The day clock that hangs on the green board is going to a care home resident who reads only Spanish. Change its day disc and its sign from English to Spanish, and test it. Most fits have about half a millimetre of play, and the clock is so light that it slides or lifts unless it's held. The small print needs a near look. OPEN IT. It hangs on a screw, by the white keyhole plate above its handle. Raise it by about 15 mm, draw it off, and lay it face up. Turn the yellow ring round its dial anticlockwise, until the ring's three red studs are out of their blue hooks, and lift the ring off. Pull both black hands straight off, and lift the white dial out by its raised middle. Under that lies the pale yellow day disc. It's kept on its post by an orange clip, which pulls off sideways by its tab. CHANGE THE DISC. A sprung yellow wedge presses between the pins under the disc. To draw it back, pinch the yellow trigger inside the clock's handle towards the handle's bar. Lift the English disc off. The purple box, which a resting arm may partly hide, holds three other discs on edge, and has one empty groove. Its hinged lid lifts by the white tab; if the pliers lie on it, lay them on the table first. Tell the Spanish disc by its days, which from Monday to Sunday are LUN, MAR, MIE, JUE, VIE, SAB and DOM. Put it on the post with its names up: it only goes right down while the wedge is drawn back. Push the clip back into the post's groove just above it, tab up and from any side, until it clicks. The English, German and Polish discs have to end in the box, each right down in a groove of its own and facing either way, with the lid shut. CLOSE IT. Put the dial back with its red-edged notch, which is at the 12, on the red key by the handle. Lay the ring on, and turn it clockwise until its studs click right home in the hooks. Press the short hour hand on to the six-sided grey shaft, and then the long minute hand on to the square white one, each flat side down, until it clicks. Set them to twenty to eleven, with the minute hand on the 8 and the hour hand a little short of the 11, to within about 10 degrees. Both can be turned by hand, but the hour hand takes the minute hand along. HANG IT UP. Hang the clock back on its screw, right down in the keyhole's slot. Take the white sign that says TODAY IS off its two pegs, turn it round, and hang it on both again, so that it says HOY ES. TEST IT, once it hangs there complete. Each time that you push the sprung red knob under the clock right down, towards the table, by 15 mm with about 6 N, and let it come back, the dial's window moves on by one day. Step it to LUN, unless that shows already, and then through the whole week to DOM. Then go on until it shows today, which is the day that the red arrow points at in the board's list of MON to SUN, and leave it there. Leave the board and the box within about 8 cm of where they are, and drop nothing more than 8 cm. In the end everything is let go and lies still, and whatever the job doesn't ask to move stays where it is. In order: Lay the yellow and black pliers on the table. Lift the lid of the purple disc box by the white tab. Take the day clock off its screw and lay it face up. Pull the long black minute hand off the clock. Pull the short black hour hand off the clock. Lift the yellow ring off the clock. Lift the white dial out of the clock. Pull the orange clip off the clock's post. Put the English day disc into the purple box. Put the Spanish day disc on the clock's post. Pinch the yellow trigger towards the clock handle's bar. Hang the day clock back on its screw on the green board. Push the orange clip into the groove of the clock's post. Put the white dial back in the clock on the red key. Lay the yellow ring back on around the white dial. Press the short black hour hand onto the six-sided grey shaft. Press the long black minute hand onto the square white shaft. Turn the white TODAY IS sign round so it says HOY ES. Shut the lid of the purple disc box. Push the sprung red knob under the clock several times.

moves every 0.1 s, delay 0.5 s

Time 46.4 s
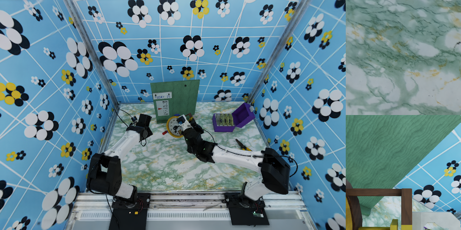C550 R520655371509514599581442501015 L447695373483583553584484551058

R521548475487524507490 L511502476480492493494
R522547475486523507490 L511502475480492494495
R521547475486522507490 L513502475480493494494
R520546475486522507490 L514502474480493494500
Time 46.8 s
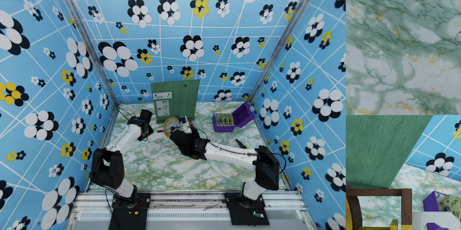C550 R519662367521528594592462491015 L450694371487590541579484559051

R519546475486521507490 L516502475480493494494
R517546475485521507490 L517502474480493495495
R516546475485521506490 L524502475482493496500
R515546475485520506490 L529502475483494496500
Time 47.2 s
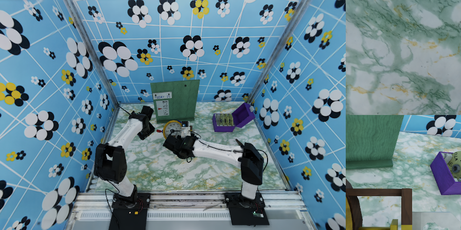C550 R520673362532543585595478476015 L454693370492595529574486566044

R516544477485519504490 L536504477486495498500
R518541478486518502490 L539505480488496499500
R520539480487515498490 L535505481489496501500
R521542481487514497490 L535505483490496502500
